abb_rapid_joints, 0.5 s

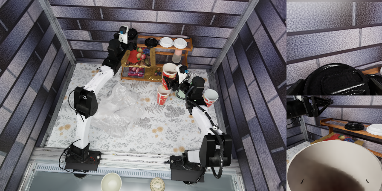R joints 6 77 53 19 -35 -2, 412 -172 318, 76 64 -8, 64 -77 -3, 78. L joints -20 128 121 15 -2 3, 631 76 403, 94 -31 15, -31 -95 -5, 90. Camera -161 -34 1002, 53 1 -85, 6 -100 2
T_ROB_R: MoveAbsJ [5.8,77.3,52.7,19.2,-35.0,-1.8], vmax, fine, tool0;
T_ROB_R: g_MoveTo 77.8;
T_ROB_L: MoveAbsJ [-20.1,127.6,121.0,14.9,-2.0,2.9], vmax, fine, tool0;
T_ROB_L: g_MoveTo 89.7;

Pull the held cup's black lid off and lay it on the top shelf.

T_ROB_R: MoveAbsJ [5.4,75.9,52.8,20.6,-35.7,-2.6], vmax, fine, tool0;
T_ROB_R: g_MoveTo 75.7;
T_ROB_L: MoveAbsJ [-22.0,147.3,151.4,-0.4,-14.5,0.7], vmax, fine, tool0;
T_ROB_L: g_MoveTo 86.5;
